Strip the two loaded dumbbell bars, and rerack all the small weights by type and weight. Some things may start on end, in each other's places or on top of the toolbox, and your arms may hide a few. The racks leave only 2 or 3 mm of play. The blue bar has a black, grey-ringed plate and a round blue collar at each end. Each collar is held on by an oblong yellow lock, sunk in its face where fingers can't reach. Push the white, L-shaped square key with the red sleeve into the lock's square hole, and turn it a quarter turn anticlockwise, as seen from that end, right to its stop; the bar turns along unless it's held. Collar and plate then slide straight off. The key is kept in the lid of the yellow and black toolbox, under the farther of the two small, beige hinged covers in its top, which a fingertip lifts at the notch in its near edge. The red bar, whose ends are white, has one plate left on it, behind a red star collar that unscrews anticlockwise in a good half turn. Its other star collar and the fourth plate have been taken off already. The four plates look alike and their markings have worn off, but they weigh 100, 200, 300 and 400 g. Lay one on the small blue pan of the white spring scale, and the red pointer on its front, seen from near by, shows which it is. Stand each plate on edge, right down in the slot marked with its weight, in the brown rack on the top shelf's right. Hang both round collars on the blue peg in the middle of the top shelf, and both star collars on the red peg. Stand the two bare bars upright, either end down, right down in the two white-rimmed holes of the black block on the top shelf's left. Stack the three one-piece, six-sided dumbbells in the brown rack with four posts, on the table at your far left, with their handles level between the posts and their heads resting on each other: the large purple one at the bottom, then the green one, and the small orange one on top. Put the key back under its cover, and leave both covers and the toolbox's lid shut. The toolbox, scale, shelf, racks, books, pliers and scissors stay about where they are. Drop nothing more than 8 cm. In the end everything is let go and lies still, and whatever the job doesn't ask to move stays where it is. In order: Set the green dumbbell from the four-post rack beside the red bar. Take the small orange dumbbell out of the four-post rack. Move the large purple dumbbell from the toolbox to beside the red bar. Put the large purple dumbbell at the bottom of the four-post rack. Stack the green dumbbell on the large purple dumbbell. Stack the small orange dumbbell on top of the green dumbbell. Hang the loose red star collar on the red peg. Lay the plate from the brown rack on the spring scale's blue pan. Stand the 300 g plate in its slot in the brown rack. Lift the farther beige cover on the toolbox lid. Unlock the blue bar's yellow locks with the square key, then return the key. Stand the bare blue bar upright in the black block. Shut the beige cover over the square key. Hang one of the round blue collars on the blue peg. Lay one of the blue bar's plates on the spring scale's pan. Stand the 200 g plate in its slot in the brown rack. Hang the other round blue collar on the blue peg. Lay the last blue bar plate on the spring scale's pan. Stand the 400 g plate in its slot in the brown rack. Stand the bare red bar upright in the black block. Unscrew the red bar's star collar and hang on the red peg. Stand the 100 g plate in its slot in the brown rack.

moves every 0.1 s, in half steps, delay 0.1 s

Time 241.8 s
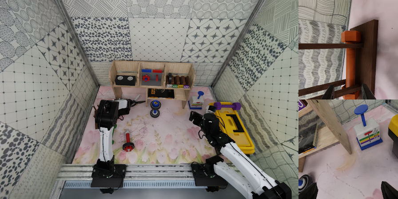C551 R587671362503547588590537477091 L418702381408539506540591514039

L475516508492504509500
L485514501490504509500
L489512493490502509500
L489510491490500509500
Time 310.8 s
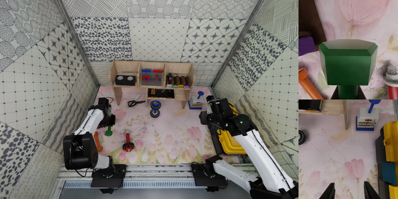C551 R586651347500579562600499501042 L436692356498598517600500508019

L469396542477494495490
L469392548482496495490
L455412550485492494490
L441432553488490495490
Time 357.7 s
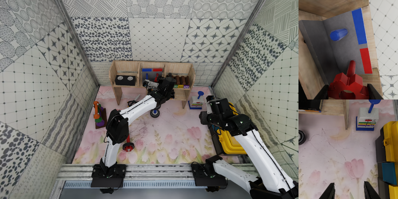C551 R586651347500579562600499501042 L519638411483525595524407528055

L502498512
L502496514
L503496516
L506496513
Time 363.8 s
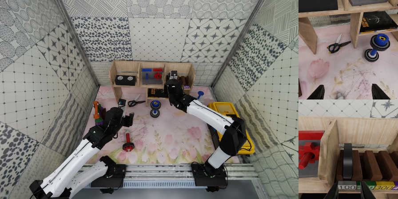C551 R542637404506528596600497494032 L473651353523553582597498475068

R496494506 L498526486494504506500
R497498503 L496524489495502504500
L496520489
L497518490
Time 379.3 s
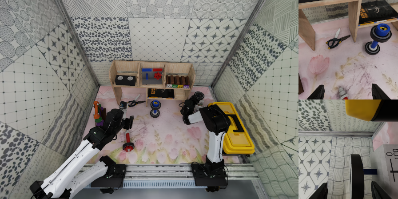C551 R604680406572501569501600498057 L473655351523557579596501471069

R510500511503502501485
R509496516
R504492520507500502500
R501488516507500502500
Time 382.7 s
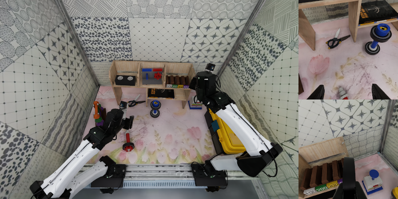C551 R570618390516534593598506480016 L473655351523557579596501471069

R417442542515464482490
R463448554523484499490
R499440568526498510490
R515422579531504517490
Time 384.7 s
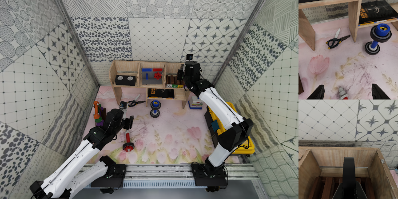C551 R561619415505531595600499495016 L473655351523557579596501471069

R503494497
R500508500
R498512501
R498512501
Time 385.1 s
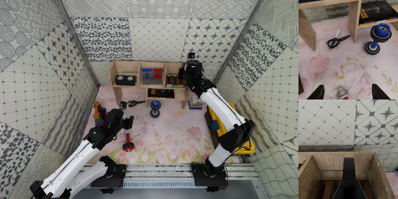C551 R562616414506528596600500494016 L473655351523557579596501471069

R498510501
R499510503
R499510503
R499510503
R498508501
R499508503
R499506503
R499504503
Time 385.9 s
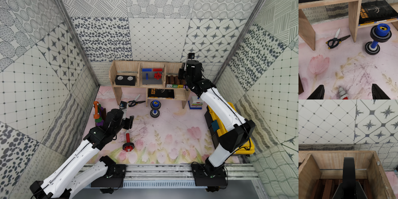C551 R562617414506529596600500494016 L473655351523557579596501471069

R499504503
R498508501501500502490
R500514500
R501516497505498503490
R503518497507498502490
R503524495507498502490
R503514495509498503490
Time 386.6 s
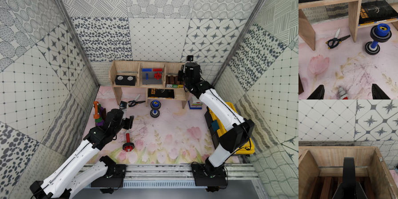C551 R562623415506531595600499494016 L473655351523557579596501471069

R503508495510498505490
R503508497510496505490
R503510497509496503490
R503516495508496504490
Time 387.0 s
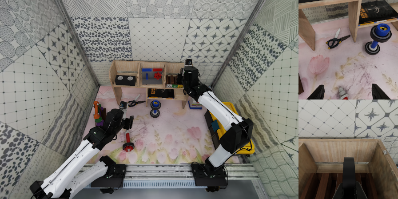C551 R562628415506530595600499494016 L473655351523557579596501471069

R499522492507496502490
R496524489507496502490
R498512488507496502490
R497510490507496502490
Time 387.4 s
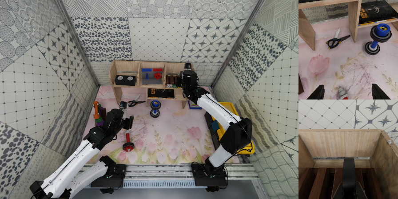C551 R562635415506531595600499494016 L473655351523557579596501471069

R499504490507498502490
R499508490507498502490
R499508490507498502490
R500504494507498502490
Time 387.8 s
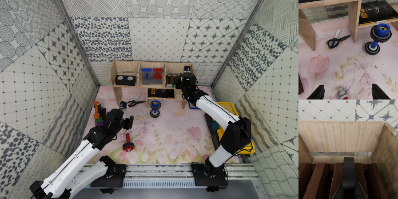C551 R562639415506531595600499494016 L473655351523557579596501471069

R499504496
R497510499
R496514501
R497516503
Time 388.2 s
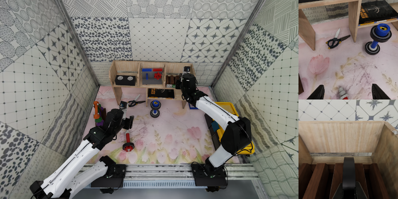C551 R562639415506529595600500494016 L473655351523557579596501471069

R496516501
R496516501
R496518501
R496518501
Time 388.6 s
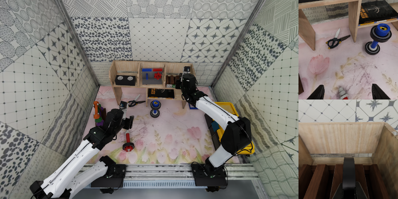C551 R562639415506528596600500494016 L473655351523557579596501471069

R496518501
R496516501
R496514499
R497514499
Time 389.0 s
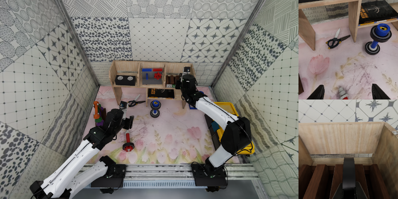C551 R562639415506527596600501494016 L473655351523557579596501471069

R497514499495498497490
R497514499495498497490
R497514499495498497490
R497514499495498497490
R499512498495500497490
R499512498
R499512498495500497490
R499512498
R499512498
R499512498
R499512498
R499512498
R499512498
R499510498
R499510498
R499510498
R499510498
R499512498495500497514
R501512497495500497509
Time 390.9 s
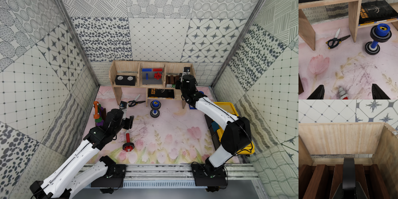C551 R562639416506526596600501494016 L473655351523557579596501471069

R501510477492500496508
R502494460497500497500
R504494427491494484500
R509500398482488472500
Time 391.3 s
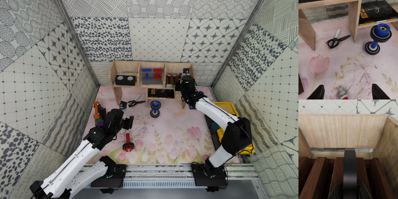C551 R561642412505531595600498495025 L473655351523557579596501471069

R538488385471472442520
R565466382466458421520
R588456389462448409510
R599458396461444405500
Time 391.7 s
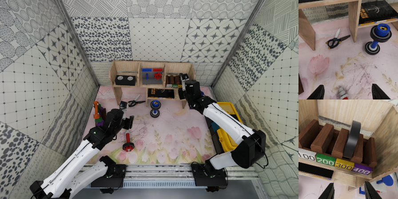C551 R566642395502547588595471514044 L473655351523557579596501471069

R607488421453440408500
R611522439446440410500
R619544453441438421500
R621554459439436429500
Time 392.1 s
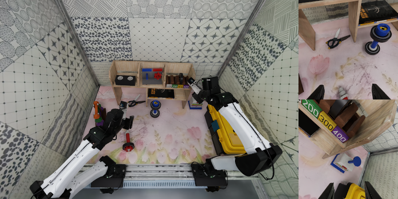C551 R585640383507566575567441545044 L473655351523557579596501471069

R620552463440434444500
R618544462442432456500
R615536465446430471500
R613534465450428481500
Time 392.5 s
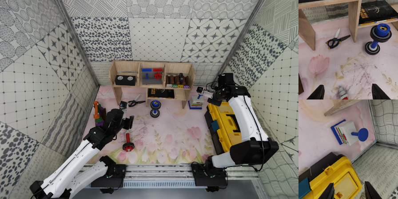C551 R609649378512585551536449578044 L473655351523557579596501471069

R614536469458430493500
R615536473465432501500
R609538486478450505500
R598538498489468506500
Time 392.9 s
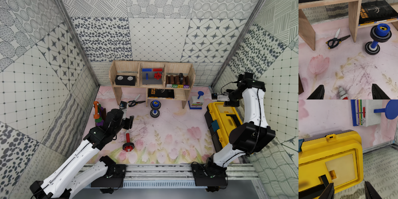C551 R635656374504595530510470595044 L473655351523557579596501471069

R554544499496478506500
R521544501501484504500
R499536504505488503500
R496528508507494502500
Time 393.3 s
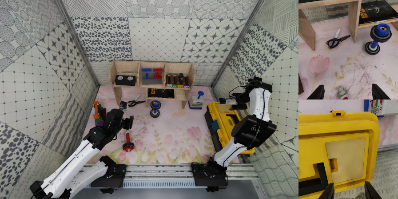C551 R642666372498597523504477597044 L473655351523557579596501471069

R502502512512496498500
R502488512512498498500
R501482510512498498500
R500482506510500499500
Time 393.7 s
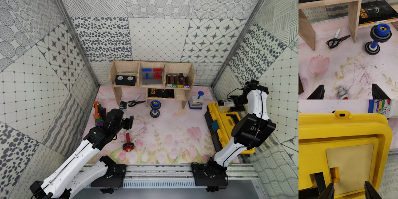C551 R642668373498597523503477597044 L473655351523557579596501471069

R499482504510500499500
R497482503510500499500
R499484503508500499500
R498488501
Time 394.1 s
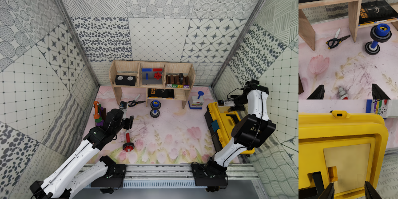C551 R642667373498597526502474597044 L473655351523557579596501471069

R501494502
hold
hold
hold
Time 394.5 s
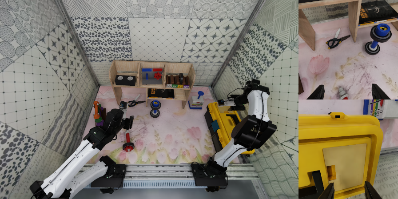C551 R642666374498596528502472596044 L473655351523557579596501471069

R499504503
R497506505501500497500
R495514504
R492520502499498496500
R492516502
R495510504
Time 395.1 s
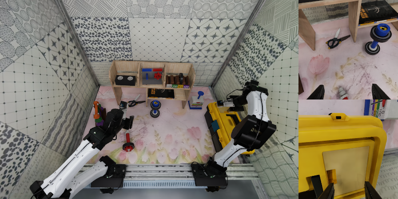C551 R641668374498596528501472596044 L473655351523557579596501471069

R499504503
hold
R500504500
R501508497
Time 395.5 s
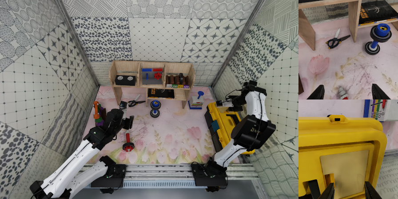C551 R641669375498596529500471596044 L473655351523557579596501471069

R503514497499504498500
R505518496
R508514498
R506512500
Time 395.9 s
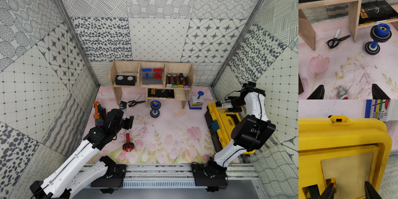C551 R640671374498596528500472596044 L473655351523557579596501471069

R505512503
R503514501
R503512501
R503510501
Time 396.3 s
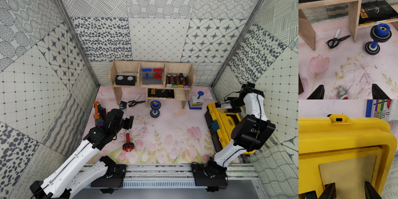C551 R641673375498596529500471596044 L473655351523557579596501471069

R502510499
R501510497
R501510497
R501510497
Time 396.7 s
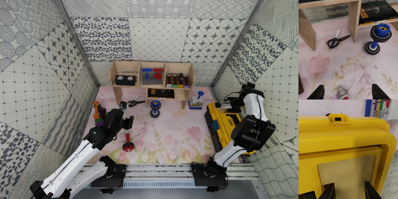C551 R641673375499595530500470595044 L473655351523557579596501471069

R501510497
R501510497
R501510497
R501510497
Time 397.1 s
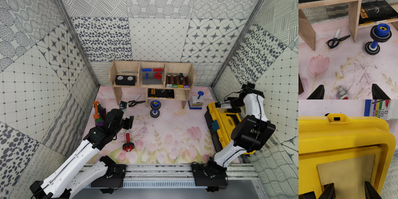C551 R641673375499595530501470595044 L473655351523557579596501471069

R501508497
R501508497
R501508497
R501508497
R501508504
R502508508
R504512511494498502500
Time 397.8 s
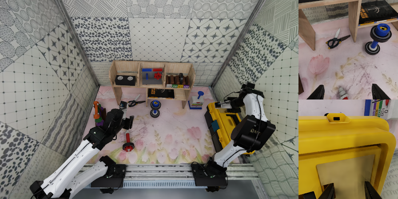C551 R641673375500595530502470595044 L473655351523557579596501471069

R504514518494498502500
R504512520494498502500
R502512520
R502510520
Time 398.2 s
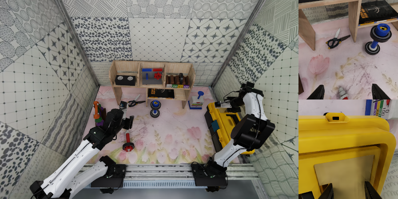C551 R641673375500596528501472596044 L473655351523557579596501471069

R503510522
R502510520
R500510521
R504498518505498503500
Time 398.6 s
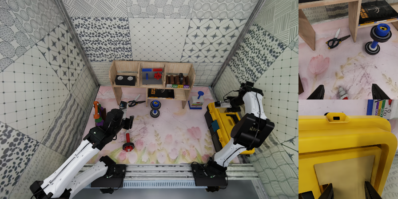C551 R641673375500597526502474597044 L473655351523557579596501471069

R506488517509500501500
R505476515511498501500
R504464513515498499500
R505454515516498499500
R503448516519498500500
R501446516523498501500
R499446517527498500500
R499440515534498500500
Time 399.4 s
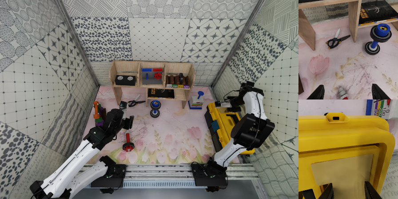C551 R641671375500596528502472596044 L473655351523557579596501471069

R499442515538498500500
R500444519540496500500
R499446523540496500500
R500450525535496499500
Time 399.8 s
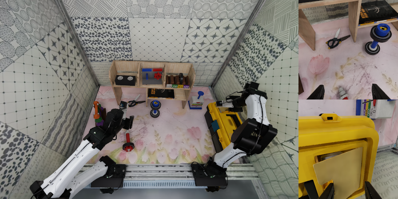C551 R641668375501592539502461592044 L473655351523557579596501471069

R500454527532496500500
R500460525525496500500
R501464523521496501500
R500468519517496501500
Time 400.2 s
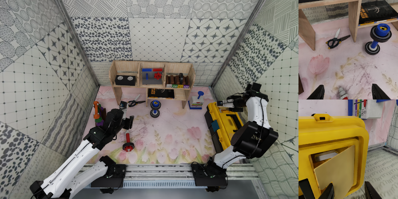C551 R641665377501588547502453588044 L473655351523557579596501471069

R501468516515496501500
R501470516515498499500
R501470516515498499500
R502470514515498499500
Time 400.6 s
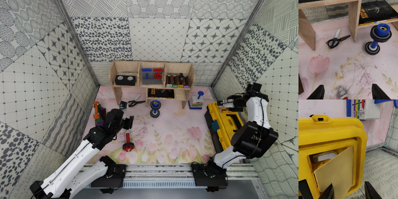C551 R640665377500587549502452587044 L473655351523557579596501471069

R502474512512498498500
R502482508508498498500
R503490503
R504494501
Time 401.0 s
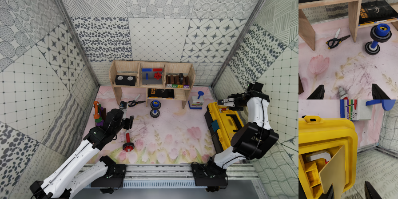C551 R640662379499585553501447585044 L473655351523557579596501471069

R504496499
R503498497
R503502495
R503504495
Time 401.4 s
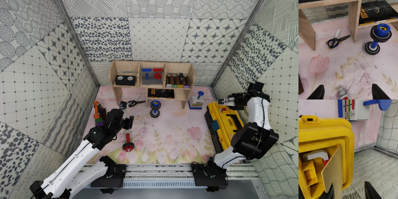C551 R640661379499584554501446584044 L473655351523557579596501471069

R503504495
R503504495
R503504495
R503502495
R503502497
R503502497
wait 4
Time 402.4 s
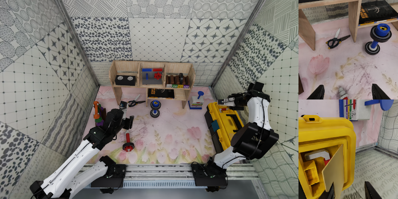C551 R640661379499585553500447585044 L473655351523557579596501471069

hold
R506488517520498498500
R509476535541496495500
R508488525553496495500
R506500513559496495500
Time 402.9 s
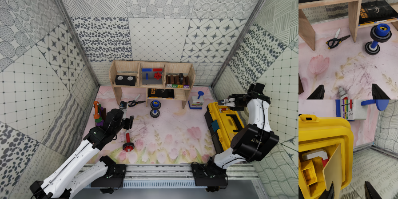C551 R641661379500579561500439579044 L473655351523557579596501471069

R503508510544500500500
R499510511524502503500
R500494538514500504500
R501490554508498504500
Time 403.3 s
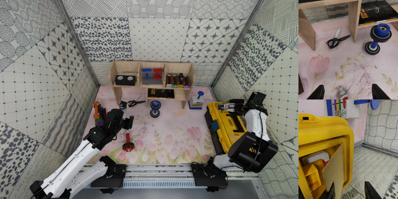C551 R641662376501570571501429570044 L473655351523557579596501471069

R503488566507498502500
R503488575506498500500
R494494559505498503500
R486496547504498505500
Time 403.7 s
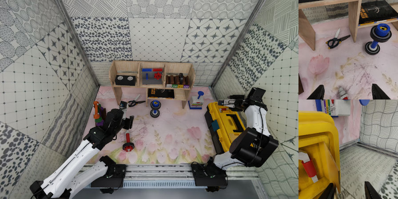C551 R642659385502568573499427568044 L473655351523557579596501471069

R487502538504498505500
R488508533502498506500
R490514526502498508500
R488514523501498508500
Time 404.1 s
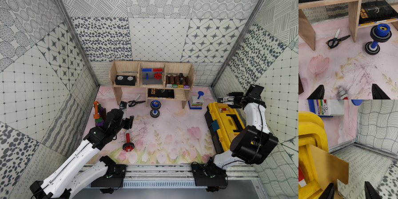C551 R642658388503567574498426567044 L473655351523557579596501471069

R489514518501498508500
R488514516500498506500
R488514516500498506500
R487514517500498506500
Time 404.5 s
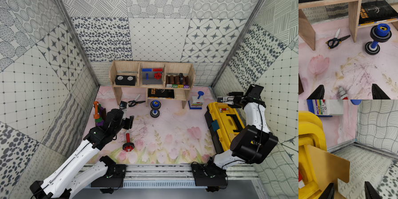C551 R642658388503567574499426567044 L473655351523557579596501471069

R488512514500498506500
R492508509
R497502503
R497502503
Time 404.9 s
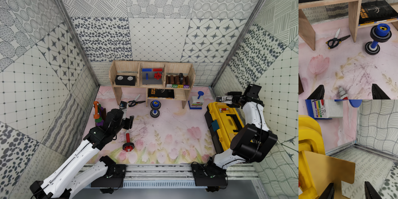C551 R641659390501567574500426567044 L473655351523557579596501471069

R497502503
R491484480
R488468458499498504500
R488452432497506511500
R488436411495514516500
R493442420488546535500
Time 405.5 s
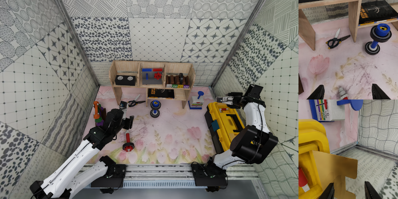C551 R641656384501568573505427568044 L473655351523557579596501471069

R492464437481570557500
R497492451475594571500
R503510457470608577500
R506520460474618574500
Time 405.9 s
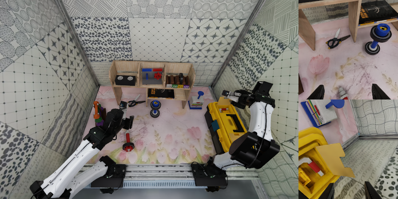C551 R640647379507573568548438562044 L473655351523557579596501471069

R510522461477624571500
R510524461483628564500
R514522464488632559500
R514526464491634551500
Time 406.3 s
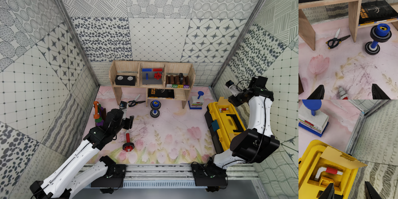C551 R641649378515581556587462531044 L473655351523557579596501471069

R514528466496636546500
R514528466502636537500
R516524465505636530500
R517520467512636523478
